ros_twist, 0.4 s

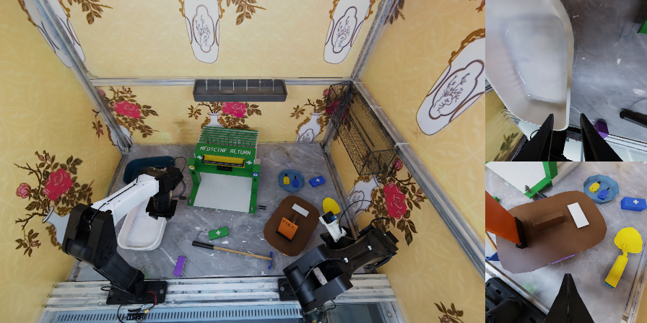R 149 -375 121, 57 34 -75, 52 -86 1, 0. L 247 246 99, -10 23 -97, -4 -97 -23, 37. Camera -130 -64 895, 64 -2 -77, -2 -100 1

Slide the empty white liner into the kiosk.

right_twist: {linear: {x: 0.000, y: 0.000, z: 0.000}, angular: {x: 0.00, y: 0.00, z: 0.00}}
right_gripper: {position: 0.000}
left_twist: {linear: {x: 0.000, y: 0.016, z: -0.064}, angular: {x: 0.00, y: 0.00, z: -0.04}}
left_gripper: {position: 0.036}
